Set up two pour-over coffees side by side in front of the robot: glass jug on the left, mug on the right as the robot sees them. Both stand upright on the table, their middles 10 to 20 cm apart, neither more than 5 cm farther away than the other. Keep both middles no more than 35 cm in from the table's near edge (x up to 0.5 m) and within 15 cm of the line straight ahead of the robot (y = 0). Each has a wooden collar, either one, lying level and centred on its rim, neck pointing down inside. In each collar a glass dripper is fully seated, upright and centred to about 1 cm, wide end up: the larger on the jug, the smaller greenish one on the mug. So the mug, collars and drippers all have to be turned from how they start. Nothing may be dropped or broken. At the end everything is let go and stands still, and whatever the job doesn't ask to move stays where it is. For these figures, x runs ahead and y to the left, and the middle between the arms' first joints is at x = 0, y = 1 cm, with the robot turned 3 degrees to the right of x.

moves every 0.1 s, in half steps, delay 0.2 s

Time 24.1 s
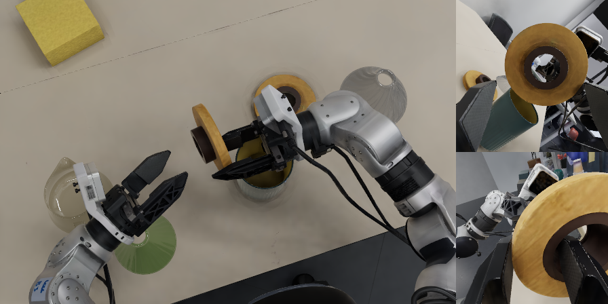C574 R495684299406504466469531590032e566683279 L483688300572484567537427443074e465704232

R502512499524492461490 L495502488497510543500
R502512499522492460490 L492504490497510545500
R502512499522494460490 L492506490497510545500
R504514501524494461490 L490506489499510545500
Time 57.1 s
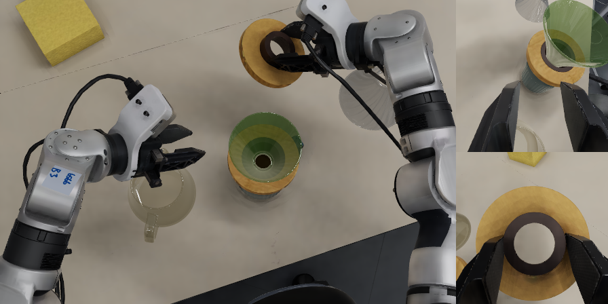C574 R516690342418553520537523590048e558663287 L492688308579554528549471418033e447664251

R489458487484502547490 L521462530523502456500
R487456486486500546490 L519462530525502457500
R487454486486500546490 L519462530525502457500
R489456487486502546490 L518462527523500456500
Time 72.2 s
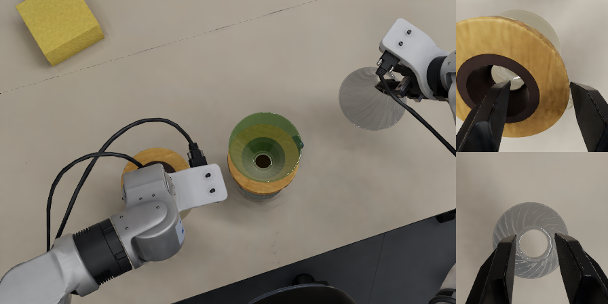C574 R558711339456584532559500581031e577667280 L478711290498599511527511404049e452656257

hold
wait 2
R500488500 L500488500
R500476500 L500474498
R487456501500500508490 L502450500501500494500
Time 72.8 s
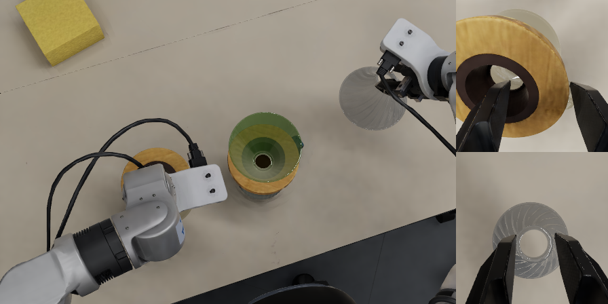C574 R558711339456584532559500581031e577666280 L478711290498599511526511404049e452655257

R476436506502498515490 L503434505502498490500
R457438506503500530490 L509432523508500477500
R447446507503502538490 L513436538512500468500
R438452507503502544490 L513442553514500460500
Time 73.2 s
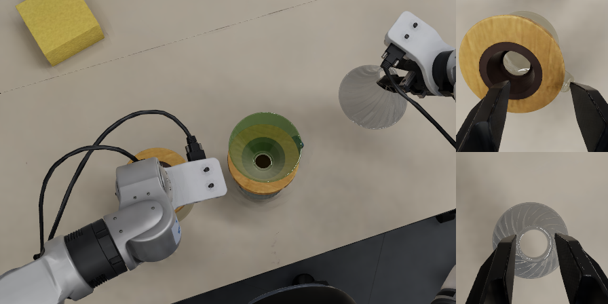C574 R556706339452583530560505580031e577664280 L479702291501599512526511404049e451650255

R434452510505502547490 L516442560517500459500
R432454509504502549490 L515444562519498457500
R434454510504502549490 L512446557519498457500
R432452508506502549490 L511456544519498457500
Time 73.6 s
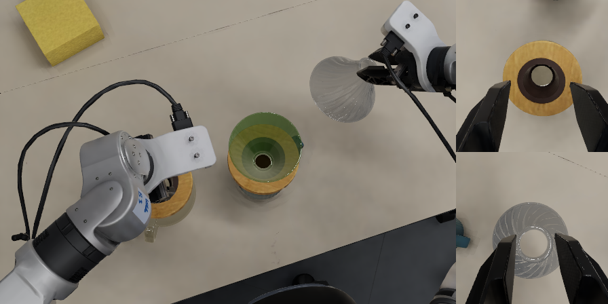C574 R547700339435569532559520578031e576665280 L481692300523595520530513405049e449650252

R434450508506502549490 L508464535521496458500
R432446508506500549490 L508472525522496456500
R430442509506500549490 L510472519523496456500
R434442508508502550490 L510472517523496456500
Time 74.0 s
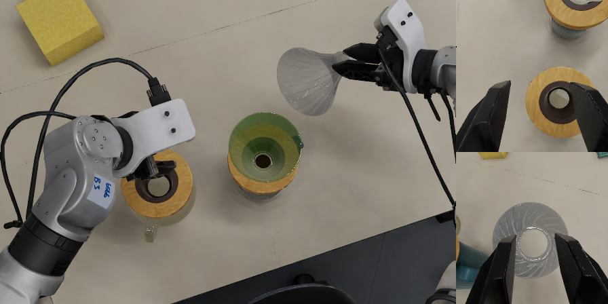C574 R537696340420550534554536576031e575669280 L482687307544585529535514408049e447653251

R436442508508502550490 L513472516525496457500
R433438506508500551490 L511470515525496457500
R434436506508502551490 L508468517525496457500
R447442499508502550490 L508466517525496457500
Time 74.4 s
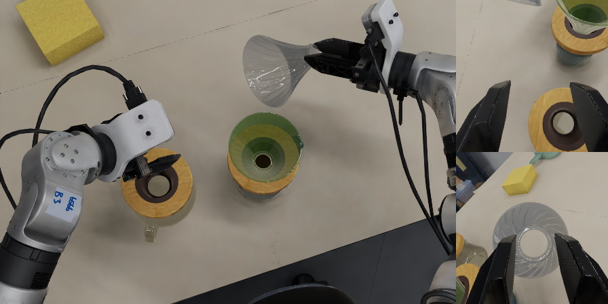C574 R527691341411527536545550574031e573674280 L483686309562568539542513410049e444659246

R452442492508500550490 L506466516523494456500
R463442482510496550490 L505466514523494456500
R471444474510496552490 L502466515525494457500
R479448470508496550490 L503468513525494459500
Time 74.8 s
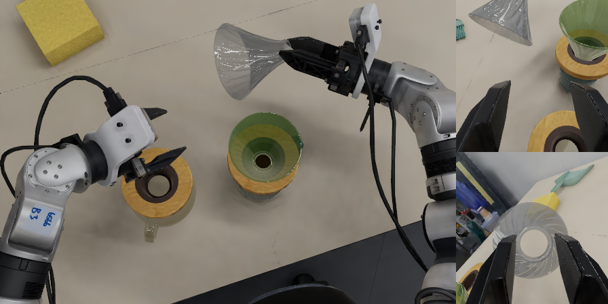C574 R518687340407503538532561573031e570681279 L484684311575546548548512413049e442665243

R481446470509494546490 L503466513524494463500
R485448478510496535490 L499470510518494470500
R486454480509496531490 L498472510515496475500
R488460481510496527490 L496476507514496479500
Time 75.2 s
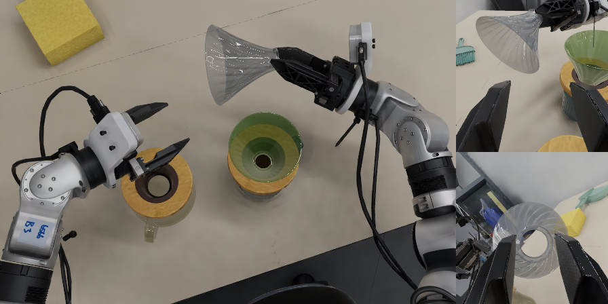C574 R515684336409480537515567573031e568688275 L485682313581523554554509416049e442671241

R488462481508496527490 L497480505511496480500
R490464481508496525490 L497482503511496480500
R490464483509496523490 L497482505511496482500e509526498
R490466483509496521490 L497482505510496484500e508524500
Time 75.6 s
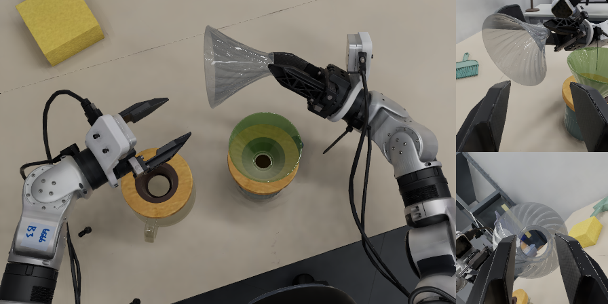C574 R514682333412469537506568573031e567691273 L485681314582510557556507418049e443675241

R493468488508496517490 L495484503508498492500
R494470490508496510490 L494486500505498497500
R495474495506498508490 L496490499
R495474495507498506490e489504501 L498492500
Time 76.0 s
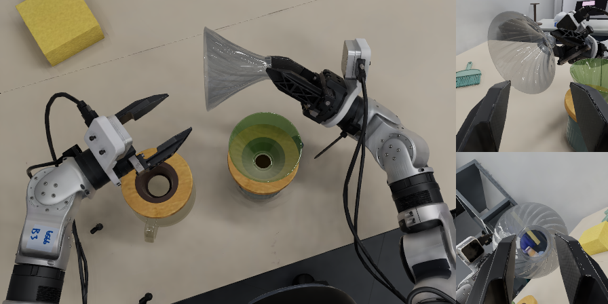C574 R513680332415462536500568573031e566693272 L485679315581502558558506419049e444679241

R495476495507498506490 L499492498
R494478492507498504490 L499494498
R495482495505498503490 L498496500
R497486497
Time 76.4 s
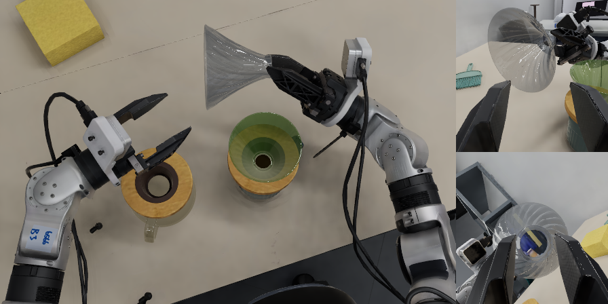C574 R513679331415460536499568574031e565693272 L485679315581502558558507419049e444679241

R498494500
hold
hold
hold
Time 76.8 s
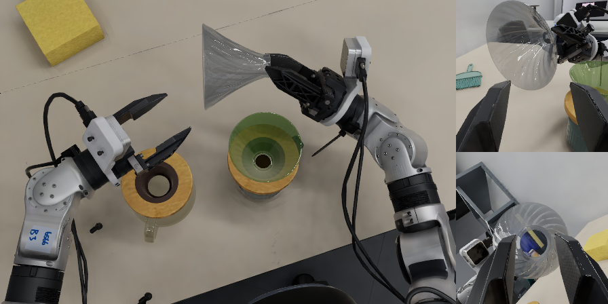C574 R512677331416459534498566575031e565693272 L485678315581501558558507419049e444679241

hold
hold
L507496496500500498482
L516494494500500498482
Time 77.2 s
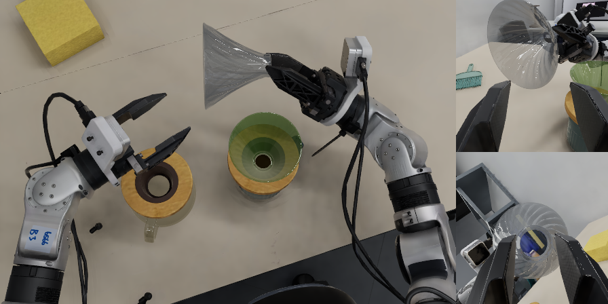C574 R512677331416458534497566575031e565693272 L485678315581501559558506419049e444679241

L533492494500502498491
L542494496
L532498498
L532502504
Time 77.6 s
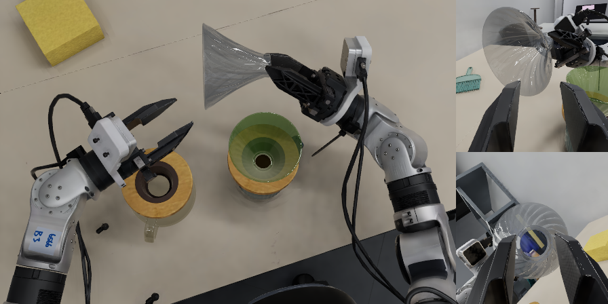C574 R512677331416458534498566575031e565693272 L488677314581500559559507419033e444679240

L531504510
L532506512
L523508508
L519508507
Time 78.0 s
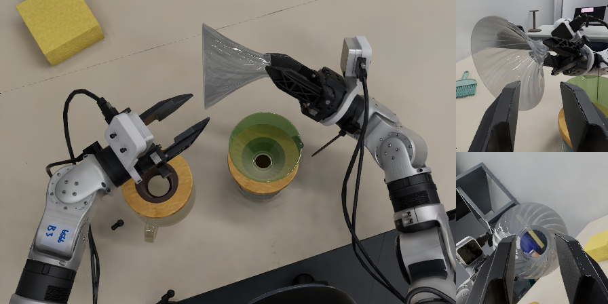C574 R512677331416458534497566575031e565693272 L493675315581499559558506419033e445679242

L516508508
L518508509
L516508510
L515508508
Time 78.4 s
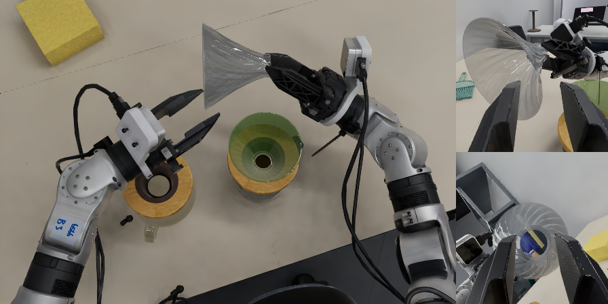C574 R512677331416458534497566575031e565693272 L496675317581499558558506419033e446679244

L513508507
L510508502
L508508502
L506506500
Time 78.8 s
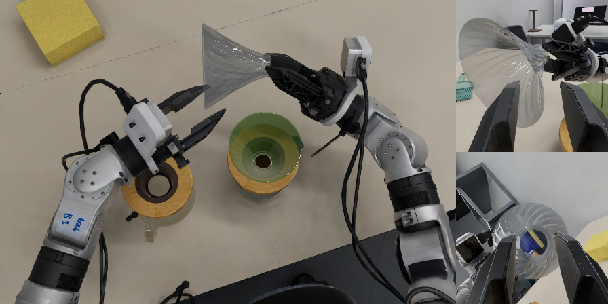C574 R512677331416458534497566575031e565693272 L497676318581499558558506419033e447680246

L506506500
L506506500
L506506500
L504504499
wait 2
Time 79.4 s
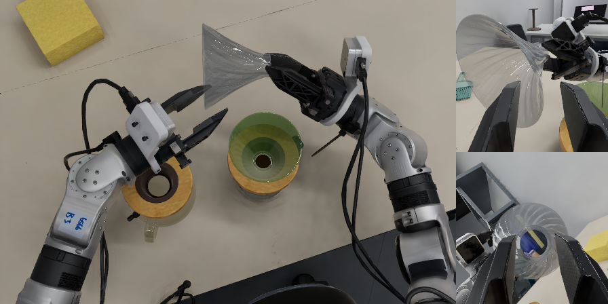C574 R512677331416458534497566575031e565693272 L498676318581500558558506419033e447680246

hold
hold
L502500500500500500468
L500500500500500500468
L500500500500500500483
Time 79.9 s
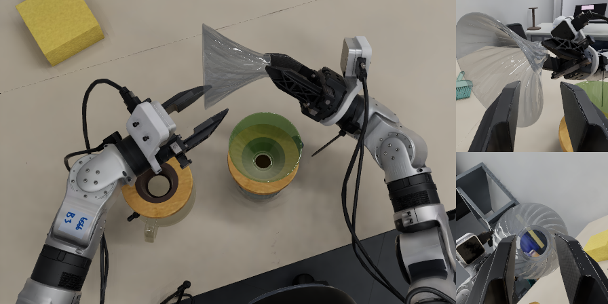C574 R512677331416458534497566575031e565693272 L498677318581500558558506419025e448680246

L503500497500502500495
hold
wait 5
R500502500500500500526
R500502500500500500526
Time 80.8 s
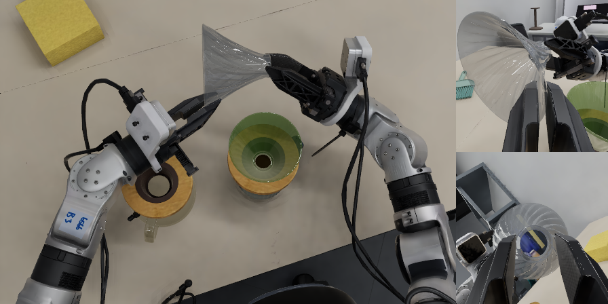C574 R512677331416458534497566575031e564693272 L498676319580500559559506420005e448680246

R500502500500500500520
R500504500 L489492510503494497500
R500504500 L492492508
R500504500 L495494505
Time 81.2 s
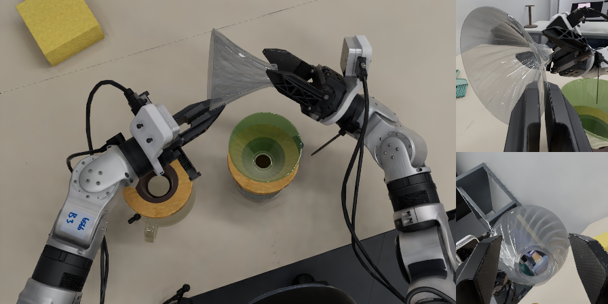C574 R512677331416458534497566575055e564693272 L499677317582502557557506418004e448680246

R500504500 L497494503
L498496501
hold
R514506495 L490498491
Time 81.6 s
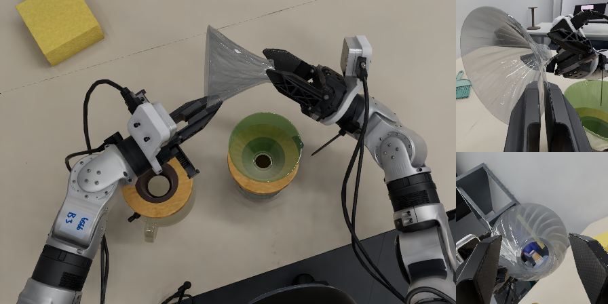C574 R512677331416458534497566575055e565693272 L498677318581500558558506419004e448680246

R525512492 L479500484501502502497
R551506492 L466498473504504509497
R571494495 L459494467509506515497
R571490497 L463496468509506515497
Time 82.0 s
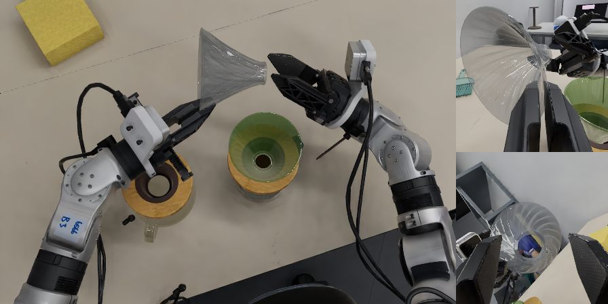C574 R515679330415459534498566575055e566694271 L495677317581501558558507419004e446679244

R571484504 L466496471510510519497
R577476507 L466498471513512524497
R578474510 L461500474512510526497
R562476508 L454498470515510531497
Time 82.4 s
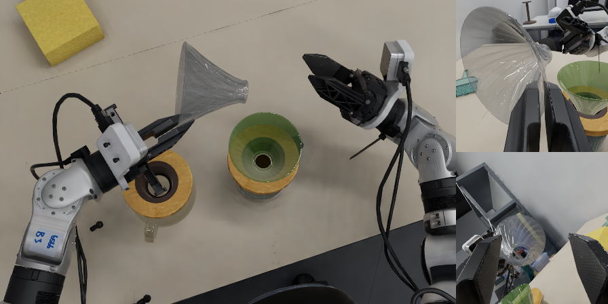C574 R527677330415459533498566575055e572691270 L489676311584506554552516416004e443676240

R549480508 L445500463515512537497
R532488506 L441502462519514540497
R517494504 L443502463519514540497
R508498502 L454506470516514541497
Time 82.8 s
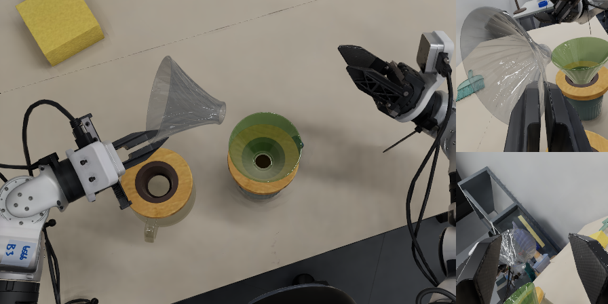C574 R537674331416458533497566575055e576686271 L481675305586517548541534415004e441672236

R506498501 L463508474516512541497
R506498501 L476512481514512541497
R506498501 L483514485514512543497
R504498501 L486514488512512542497
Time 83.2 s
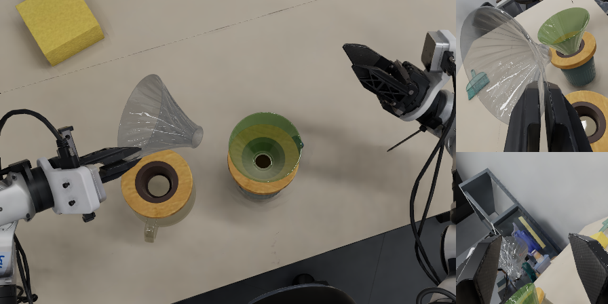C574 R538674331416458533496566575055e576686272 L474676299585533542521551417004e440669235

L486516488512512542497
L486518488510512542497
L488520489510512544497
L488520489510512544497
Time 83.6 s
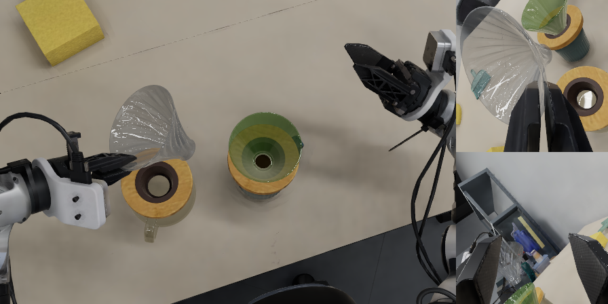C574 R539674331416458534497566575055e577685272 L473677297578549538499562422004e439666235

L489520487512512542497
L487520486512512542497
L486518488512512542497
L488516489510512542497
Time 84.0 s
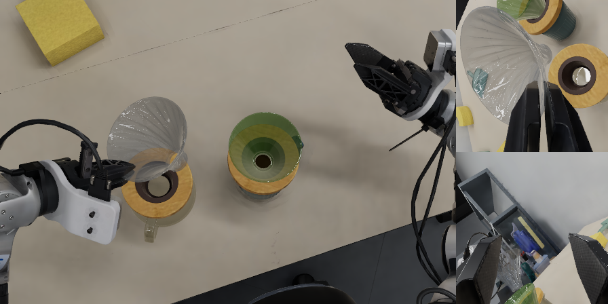C574 R539673331416458534497566575055e577685272 L472679294567565536475566429004e439663235

L488518489510512542497
L486518490511510540497
L486516490511510538497
L487512493507504529497e499480489
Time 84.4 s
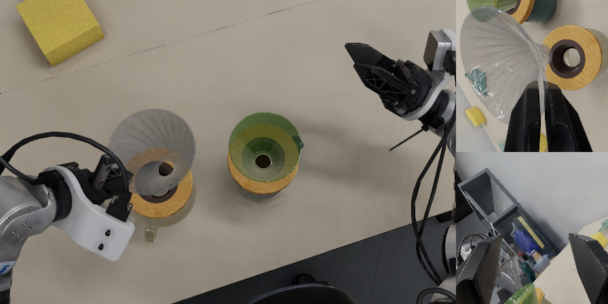C574 R539673331416458534497566575055e577685272 L472681292553577536451562439004e439661234

L490508498506502518497e501480490
L492510500500498508497
L494512500
L493508502496494499497
